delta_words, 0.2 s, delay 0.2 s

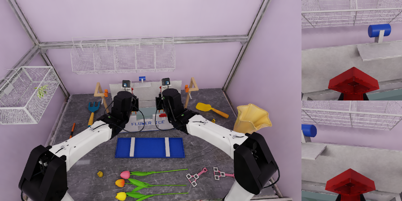R 55 557 543, -19 31 93, 98 -1 20, 15. L -103 556 530, 7 32 95, 100 1 -8, 15. Camera 809, -1 74 67, 100 1 0

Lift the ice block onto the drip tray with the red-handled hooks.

R up 27 near 1 tipaway 0 close 15 L up 26 near 1 tipaway 0 close 15
